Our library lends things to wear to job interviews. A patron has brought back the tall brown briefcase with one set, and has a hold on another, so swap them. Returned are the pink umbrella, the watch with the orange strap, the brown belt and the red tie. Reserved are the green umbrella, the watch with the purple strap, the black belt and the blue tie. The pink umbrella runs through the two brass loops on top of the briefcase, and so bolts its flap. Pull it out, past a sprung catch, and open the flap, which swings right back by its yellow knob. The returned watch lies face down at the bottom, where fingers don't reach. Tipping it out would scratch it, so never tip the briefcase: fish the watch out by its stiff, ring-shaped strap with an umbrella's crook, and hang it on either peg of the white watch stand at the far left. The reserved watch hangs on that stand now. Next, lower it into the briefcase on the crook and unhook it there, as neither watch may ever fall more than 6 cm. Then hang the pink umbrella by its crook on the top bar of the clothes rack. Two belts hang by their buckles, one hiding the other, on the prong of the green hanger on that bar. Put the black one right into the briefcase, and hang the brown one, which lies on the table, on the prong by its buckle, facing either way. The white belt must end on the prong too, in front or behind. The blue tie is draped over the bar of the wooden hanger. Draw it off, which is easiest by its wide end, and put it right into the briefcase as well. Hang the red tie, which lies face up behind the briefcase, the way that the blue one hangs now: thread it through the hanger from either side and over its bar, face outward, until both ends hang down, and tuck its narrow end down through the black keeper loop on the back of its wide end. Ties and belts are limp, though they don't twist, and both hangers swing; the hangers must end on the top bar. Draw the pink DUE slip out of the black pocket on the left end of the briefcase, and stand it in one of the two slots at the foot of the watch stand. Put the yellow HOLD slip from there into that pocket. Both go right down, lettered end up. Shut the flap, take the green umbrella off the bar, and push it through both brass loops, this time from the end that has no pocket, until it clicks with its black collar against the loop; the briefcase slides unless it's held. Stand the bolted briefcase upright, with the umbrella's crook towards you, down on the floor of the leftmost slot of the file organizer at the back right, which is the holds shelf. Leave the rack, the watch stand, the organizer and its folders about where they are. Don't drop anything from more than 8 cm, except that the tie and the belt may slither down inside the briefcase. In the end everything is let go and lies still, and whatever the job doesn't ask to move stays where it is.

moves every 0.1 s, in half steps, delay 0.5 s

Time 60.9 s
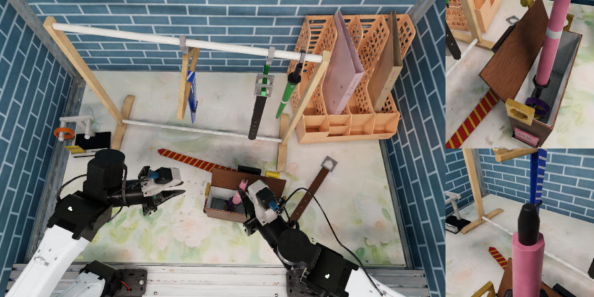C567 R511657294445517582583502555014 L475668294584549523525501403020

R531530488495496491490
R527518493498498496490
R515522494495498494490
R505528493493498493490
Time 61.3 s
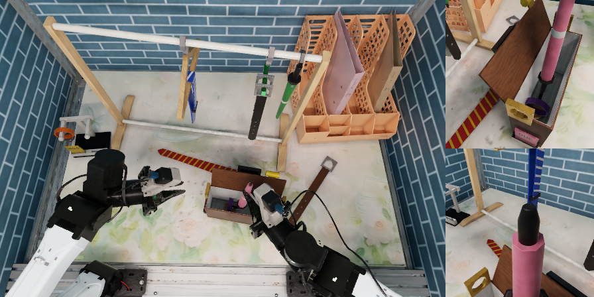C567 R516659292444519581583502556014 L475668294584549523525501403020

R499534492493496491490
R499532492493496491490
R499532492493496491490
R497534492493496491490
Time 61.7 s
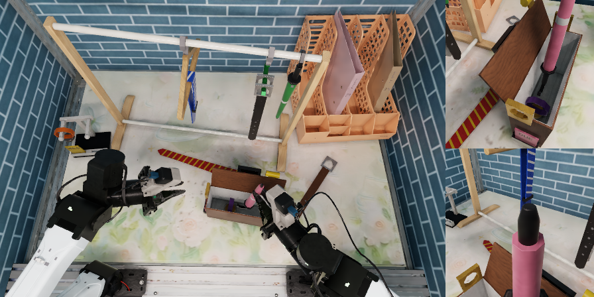C567 R521657292445516582583502556014 L475668294584549523525501403020

R499530494493496491490
R500520496495498494490
R500508498
hold
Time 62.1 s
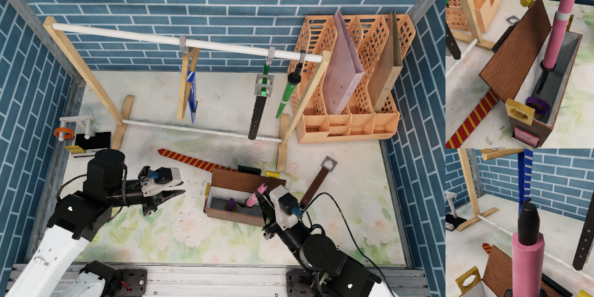C567 R522656292445515582583503555014 L475668294584549523525501403020

hold
hold
hold
R498486500498498496490
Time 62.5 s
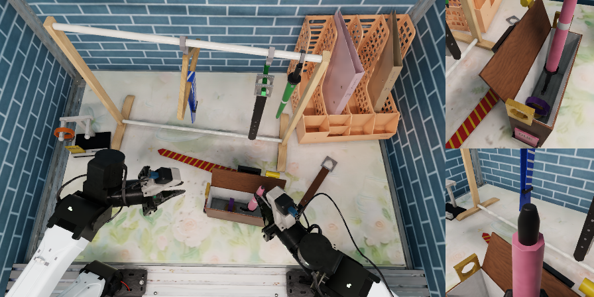C567 R521660291445520581583501556014 L475668294584549523525501403020

R494474501495498493490
R496432498495498493490
R498394498497498494490
R502370498
R504370496
R504370498500500498490
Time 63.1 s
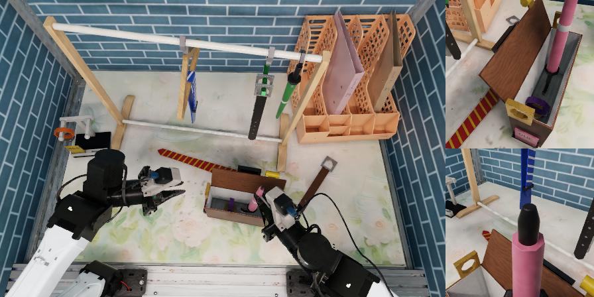C567 R521661291444522580582501557014 L475668294584549523525501403020

R502368500500500500490
R509378505494506519490 L491474505496480486519
R515390510486514538490 L481448510491462471519
R542412519484526570490 L467422508483438454510
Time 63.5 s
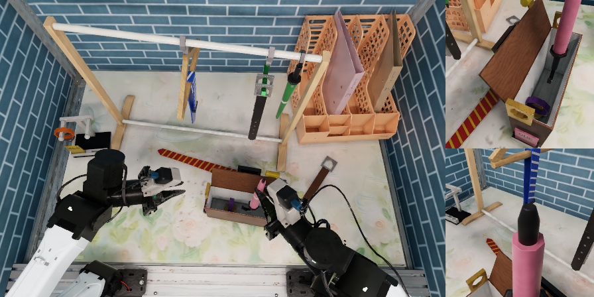C567 R520644291444523579582500558014 L475668294584549523525501403020

R563416525485536596490 L459402509477424440500
R574430530486542608490 L449404510472416433500
R572438530487542612490 L443410515470410431500
R566452535484540610490 L436402517473408427500
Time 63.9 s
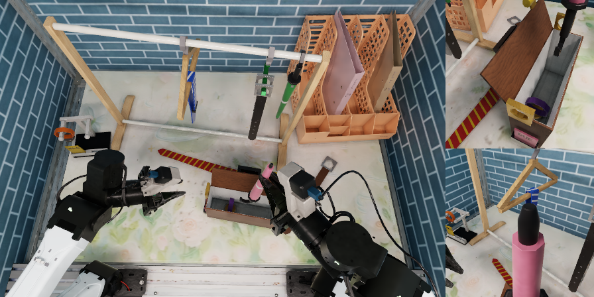C567 R520620292443518580582507556014 L474668294584547527532497405038

R564462535484540610490 L427384516479406422500
R557474540482542607490 L431400526475406422500
R548490547479542601490 L435410530471406423500
R551478542482540605490 L459392525474416414500
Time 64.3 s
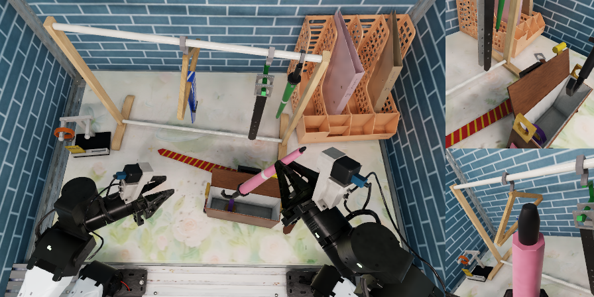C567 R529614295452506587581541542014 L468656293580530552558479421039

R557468538486540606490 L476376521477424406500
R558470530487538598490 L513374525477438402500
R559468523488536588490 L538374530476450398500
R548472517491528565490 L565384537477460402500
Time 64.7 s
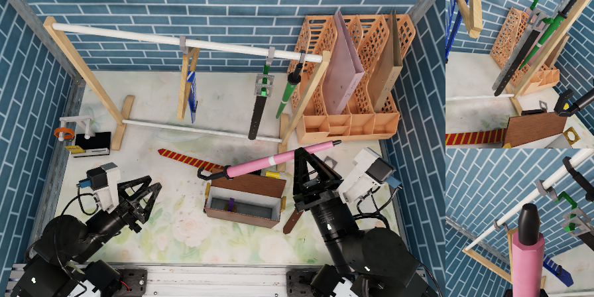C567 R538612299469496595558578522014 L463644291563515576570448451039

R538478512495522545490 L581392537477470404500
R524486501499512526490 L582400531482476415500
R515492494499504512490 L579406523485482423500
R511494493501502506490 L552430514490488445500
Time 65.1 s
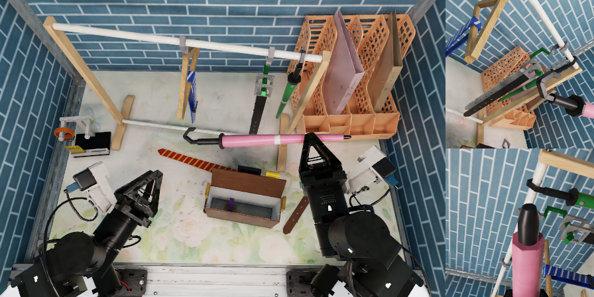C567 R543614306488499599522597504014 L468629292546506589553418478039

R511492493 L531450507494492462500
R509494495 L508472501498494478500
R508496497 L500478496499496488500
R506496497 L496480496501496492500
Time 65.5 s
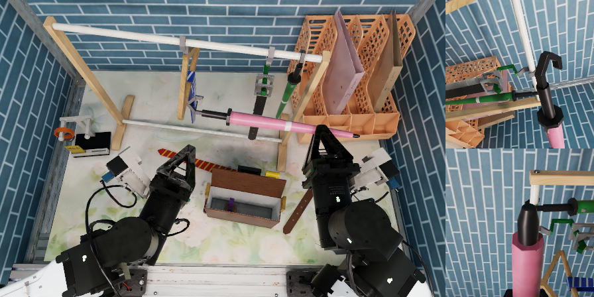C567 R547613307497500600502600500014 L486618299536503593521402496039

R506496497 L493478495501498494500
R506496497 L495480494
R506496497 L495480494
R506496497 L496484496
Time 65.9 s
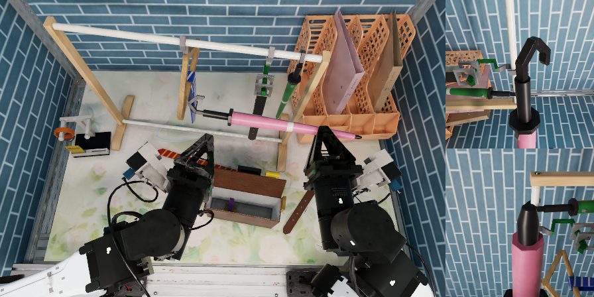C567 R547612307497500600501600500014 L493613301533502594504400500039

R504494498 L498494498
R504496500
R502496500
R500496500
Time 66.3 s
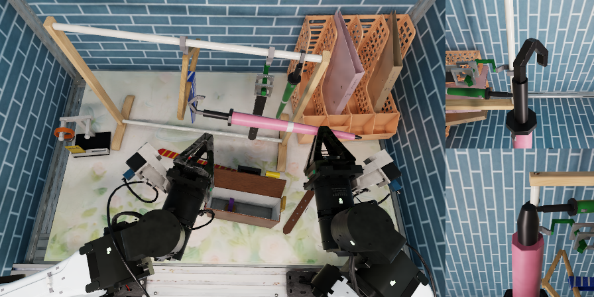C567 R547613307497500600500600500014 L493612301532501595502400500039

R500496500
R502494500
hold
hold
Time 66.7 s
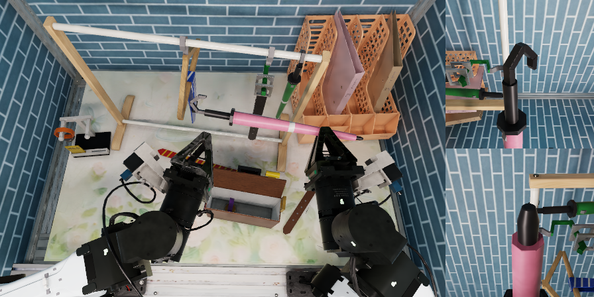C567 R548613306498500600500600500014 L492610301532500595500400500039

hold
hold
hold
hold
L510496513502504498500
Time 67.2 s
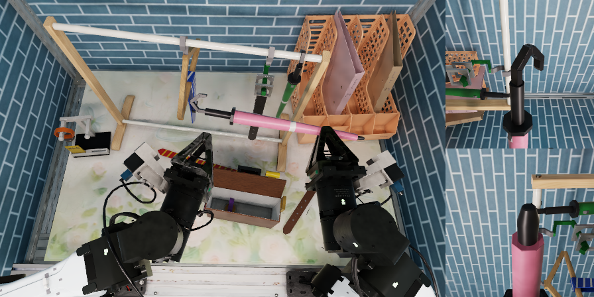C567 R548612306498500600499600500014 L492610301532500595501400500039

L521492526504508498500
L529492543504508498500
L532490555506510499500
L529490559506508499500
L527488557506506499500
L519490544504504498500
L512492531502500498500
L504492516
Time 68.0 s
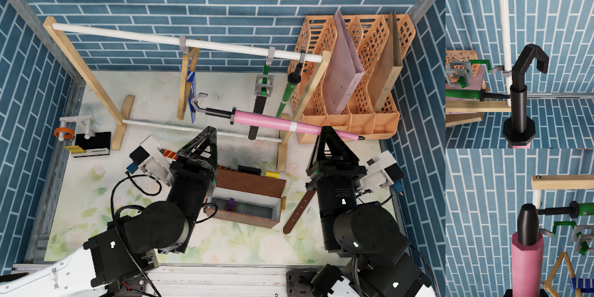C567 R548612306498500600499600500014 L495611305532500595501400500039

L501490508
L496492504
L496494504
L496494504
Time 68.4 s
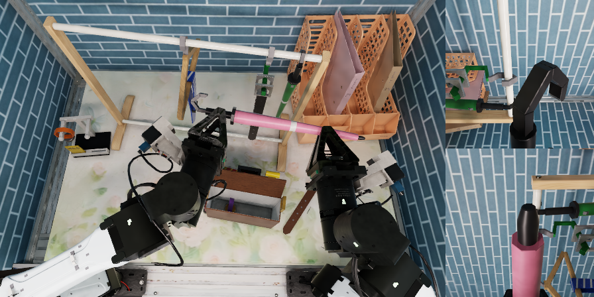C567 R548612306498500600499600500014 L498612314533501595502400500039

L496494504
L498494504502502498461
L500494502502502498461
L500496500502502498485
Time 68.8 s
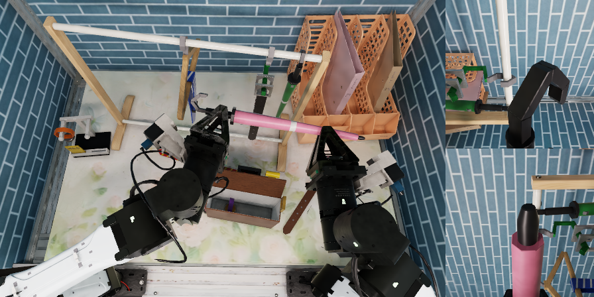C567 R548612306498500600499600500014 L499611315532501595502400500039

L502498500500502498488
L502498500500502498488
L500498500500500500488
hold
hold
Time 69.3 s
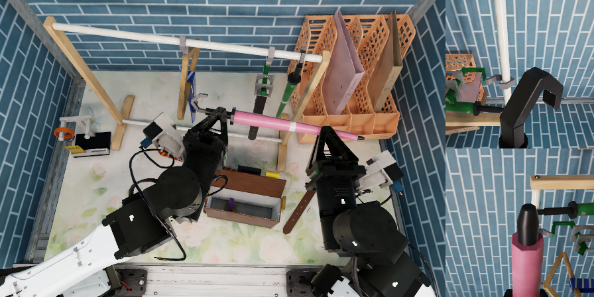C567 R548612306498500600500600500014 L499611315532500595501400500013

hold
hold
R500500500500500500535
R500500500500500500535
R500500500500498500526
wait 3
R508502479500506500500
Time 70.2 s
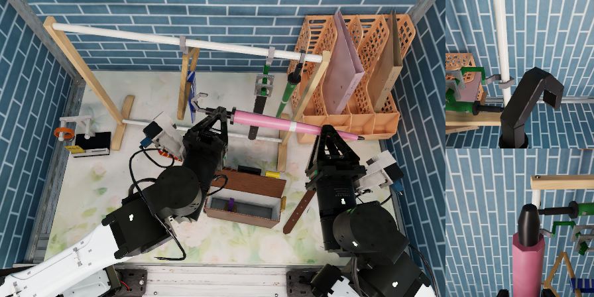C567 R548612306498500600500600500034 L499611315533500594501400500013

R520502460500512500500
R514498442504506485500 L481502494500504514490
R509500437507502469500 L463506490497508528490
R501512458511496440500 L424510491496514549490
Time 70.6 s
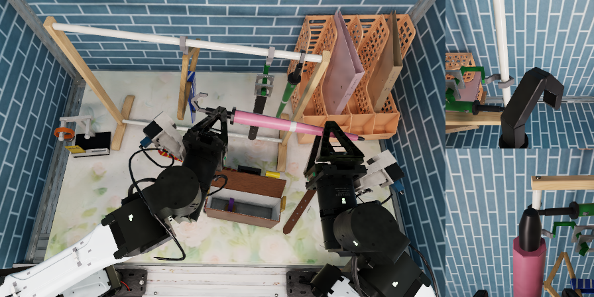C567 R548612307498500600499600500047 L499610315533500594501400500013

R492518479517492422500 L392506488495518561490
R487524495522490407514 L366496489495518565490
R474528499522484397514 L364492487496518567490
R472524497526480394508 L360498494494510571490
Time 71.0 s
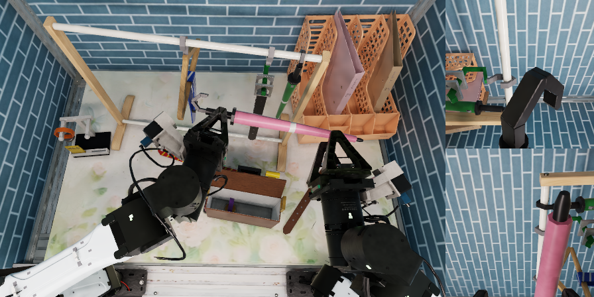C567 R549609300497496600498600504047 L498612316533502594505400500013

R470524497530476394500 L359510500491502576490
R468534502528474390500 L371526519487494580490
R464546502524472389500 L383536533483490582490
R460548503524470389500 L378534544483470584490
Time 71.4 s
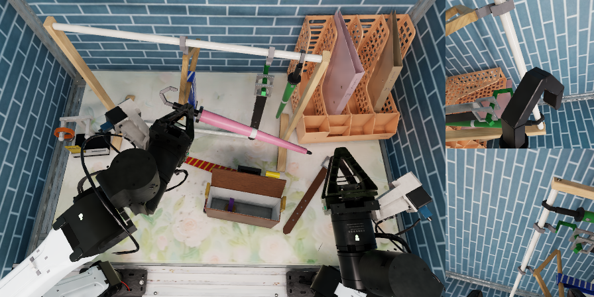C567 R551608294491489599529595514057 L480610318534513593531405502013

R460554505522470389500 L365530550486452586490
R465552512522472389500 L367528547489442584490
R466548518520472391500 L366518545495436583490
R472548521520472395500 L377510548499438579490
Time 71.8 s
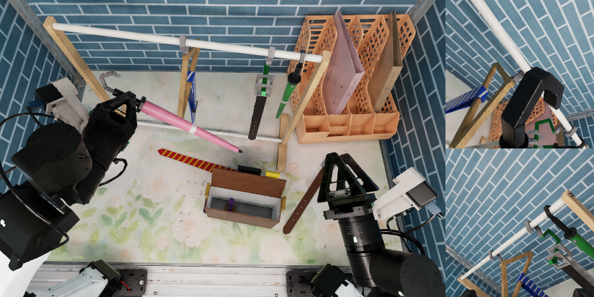C567 R552608294479483596568568527061 L455606321521524595560420507013

R476546521520474397500 L386504555501440576490
R493544527516480414500 L401512570500448568490
R504542532512484428500 L416518578497456563490
R510544549503492472500 L433528580494466553490
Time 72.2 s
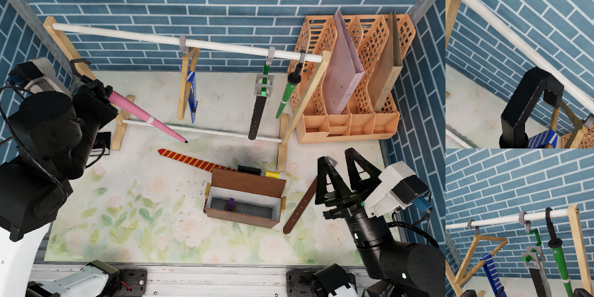C567 R551610296466485593590522537061 L437610330490533594582450526013

R509548563495496509500 L447532581493474545490
R507558566485502544500 L463530561493480531490
R514566567475510565500 L475526543496486521490
R511552543478510555500 L486502518503492510490
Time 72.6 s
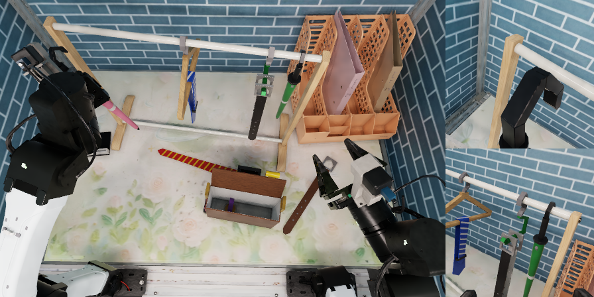C567 R550615301457496590588476541061 L422614340456525586585481549013

R506536519484506538500 L494484503508498503490
R505518507493504523500 L494484499508498499490
R502510504496502515500 L494488497506498499490
R500508502499502508500 L494490497
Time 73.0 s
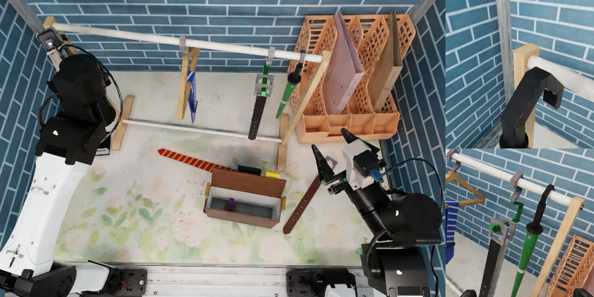C567 R552623310457500590588478542061 L415620353442519579581502559013

R500510502499502506500 L496490496
R500512504 L496490496
R502514504496502504500 L496490496
R502514504 L496490496
